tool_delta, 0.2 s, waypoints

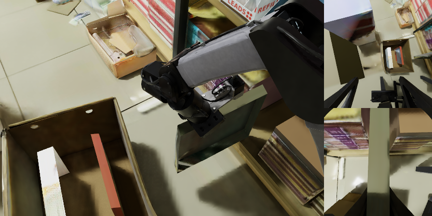R 121 612 390, 45 86 26, 50 0 -87, 31. L -403 267 175, -13 87 48, 97 0 26, 92. Camera 439, 0 82 57, 100 0 0

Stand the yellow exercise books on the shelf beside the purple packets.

R547487495505508495469 L500500500
